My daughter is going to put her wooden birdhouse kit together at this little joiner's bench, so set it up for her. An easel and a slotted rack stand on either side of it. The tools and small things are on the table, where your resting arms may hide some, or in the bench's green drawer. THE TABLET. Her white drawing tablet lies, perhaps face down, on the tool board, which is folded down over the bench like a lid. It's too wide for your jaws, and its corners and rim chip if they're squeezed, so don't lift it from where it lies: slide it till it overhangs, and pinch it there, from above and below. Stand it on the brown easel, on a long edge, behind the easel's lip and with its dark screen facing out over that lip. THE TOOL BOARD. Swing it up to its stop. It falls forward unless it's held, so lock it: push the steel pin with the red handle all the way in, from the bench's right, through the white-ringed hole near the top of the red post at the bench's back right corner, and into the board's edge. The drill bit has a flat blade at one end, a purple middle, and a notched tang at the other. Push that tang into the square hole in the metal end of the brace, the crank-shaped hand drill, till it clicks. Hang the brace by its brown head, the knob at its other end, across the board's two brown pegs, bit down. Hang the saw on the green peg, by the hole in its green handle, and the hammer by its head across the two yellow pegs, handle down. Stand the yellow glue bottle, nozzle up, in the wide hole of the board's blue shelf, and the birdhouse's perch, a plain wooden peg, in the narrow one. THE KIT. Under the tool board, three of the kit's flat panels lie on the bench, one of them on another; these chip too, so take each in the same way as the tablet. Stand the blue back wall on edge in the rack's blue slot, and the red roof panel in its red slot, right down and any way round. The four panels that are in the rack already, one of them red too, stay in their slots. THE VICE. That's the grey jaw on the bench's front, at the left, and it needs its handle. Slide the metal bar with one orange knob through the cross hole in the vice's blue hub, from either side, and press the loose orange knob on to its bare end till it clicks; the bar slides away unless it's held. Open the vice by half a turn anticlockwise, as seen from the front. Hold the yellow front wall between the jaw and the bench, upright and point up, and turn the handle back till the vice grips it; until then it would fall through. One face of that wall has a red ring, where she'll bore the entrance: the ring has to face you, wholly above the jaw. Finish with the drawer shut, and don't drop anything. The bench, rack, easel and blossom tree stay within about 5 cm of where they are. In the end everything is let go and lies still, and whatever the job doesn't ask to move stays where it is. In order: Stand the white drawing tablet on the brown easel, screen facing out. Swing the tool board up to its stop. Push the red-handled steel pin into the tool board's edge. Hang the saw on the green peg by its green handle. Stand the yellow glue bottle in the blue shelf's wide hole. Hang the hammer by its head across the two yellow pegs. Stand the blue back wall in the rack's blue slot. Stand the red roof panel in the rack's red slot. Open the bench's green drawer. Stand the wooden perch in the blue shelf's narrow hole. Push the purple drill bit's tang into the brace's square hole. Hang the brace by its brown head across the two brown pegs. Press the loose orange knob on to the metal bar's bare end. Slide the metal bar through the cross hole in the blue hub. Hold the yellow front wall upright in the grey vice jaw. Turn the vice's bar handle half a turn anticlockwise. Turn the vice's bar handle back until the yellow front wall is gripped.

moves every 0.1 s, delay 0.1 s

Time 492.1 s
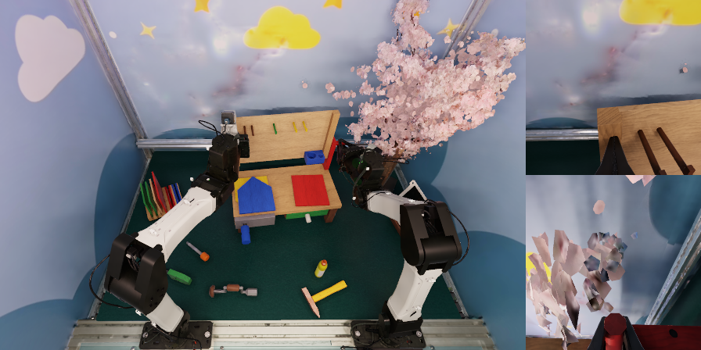C551 R570662422476499597500600501016 L478633404501505600600499499000

R487497497
R487497497
R487498497
R487498497
R488498497500497501490
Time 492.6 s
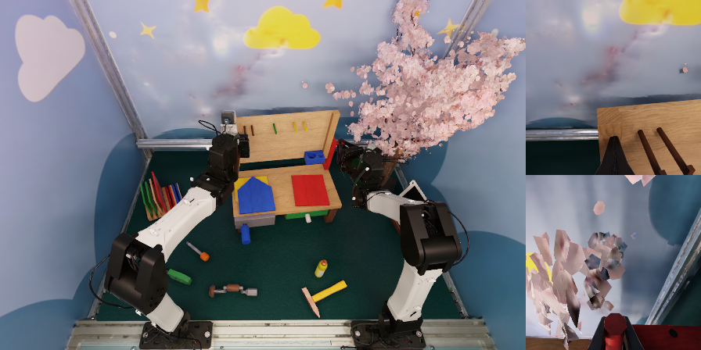C551 R570662422477499597500600501016 L478633404501505600600499499000

R487498497501497501490
R487498497501496501490
R491498498500497500490 L502500493
R495499499500498500490 L504500486
